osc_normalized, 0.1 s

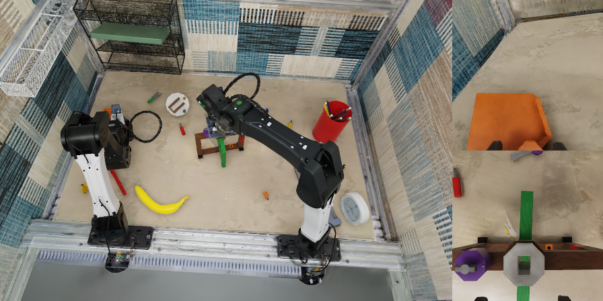R 328 0 192, 47 12 -88, 26 -97 1, 46. L 451 426 30, 89 36 -27, 31 -92 -23, 34. Camera -184 -28 946, 49 1 -87, 6 -100 2

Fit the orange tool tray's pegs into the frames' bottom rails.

[0.000, 0.000, 0.000, 0.000, 0.000, 0.000, -0.01, 0.000, 0.000, 0.000, 0.000, 0.000, 0.000, 0.25]
